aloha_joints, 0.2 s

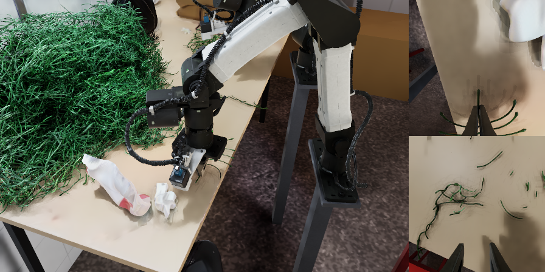R joints 22 74 48 -47 1 14, 247 -135 84, 28 9 -96, 15 -99 -5, 30. L joints 9 104 66 -53 0 -62, 305 278 27, -2 -1 -100, 94 -33 -1, 3. Camera 258 886 646, 5 -76 -65, -100 -6 0
[0.155, 1.812, 1.148, -0.922, 0.004, -1.077, 0.03, 0.385, 1.295, 0.834, -0.813, 0.024, 0.241, 0.32]

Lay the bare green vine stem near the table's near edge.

[0.155, 1.812, 1.148, -0.922, 0.004, -1.077, 0.00, 0.726, 1.510, 1.028, -0.949, 0.238, 0.963, 0.32]
